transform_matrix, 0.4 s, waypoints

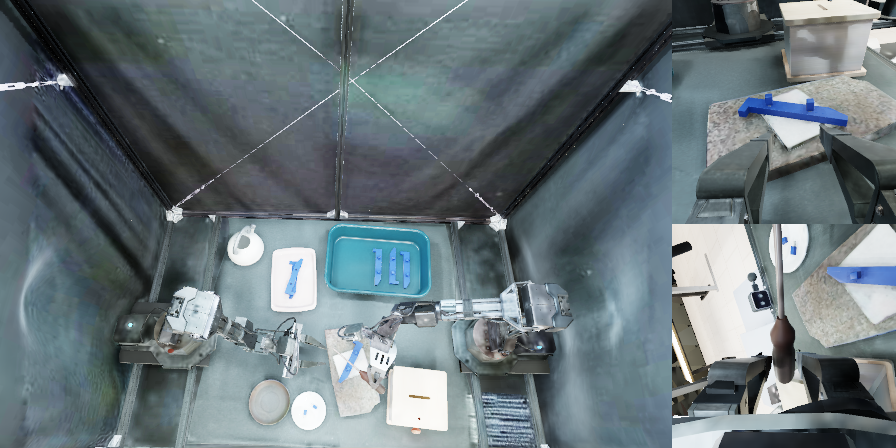R -135 -106 157, -66 24 -71, 65 -30 -70, 23. L -61 35 70, -14 -97 -18, -99 15 -1, 34. Camera -219 19 1258, 45 -1 -89, 2 -100 2
right matrix: 0.381 0.646 -0.661 -0.135 0.924 -0.301 0.238 -0.106 -0.045 -0.702 -0.711 0.157; gripper: 0.023
left matrix: -0.033 -0.989 -0.141 -0.061 -0.179 0.145 -0.973 0.035 0.983 -0.007 -0.182 0.070; gripper: 0.034

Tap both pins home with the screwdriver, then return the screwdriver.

right matrix: 0.666 0.487 -0.565 -0.149 0.684 -0.702 0.200 -0.127 -0.299 -0.519 -0.800 0.153; gripper: 0.000
left matrix: -0.033 -0.989 -0.141 -0.061 -0.178 0.145 -0.973 0.035 0.984 -0.007 -0.181 0.070
